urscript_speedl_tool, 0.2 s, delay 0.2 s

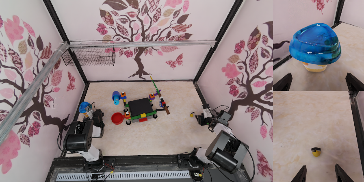R 474 800 422, -13 64 76, 98 -2 18, 53. L -367 816 449, -63 34 69, 74 0 67, 93. Camera 888, -1 77 64, 100 1 0

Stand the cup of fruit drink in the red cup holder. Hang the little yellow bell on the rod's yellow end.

speedl(in_tool([0.002, 0.002, -0.001, -0.01, -0.03, 0.01]), a=5) # right
rq_move(108) # right
speedl(in_tool([-0.007, -0.002, -0.002, 0.02, -0.02, 0.00]), a=5) # left
rq_move(2) # left
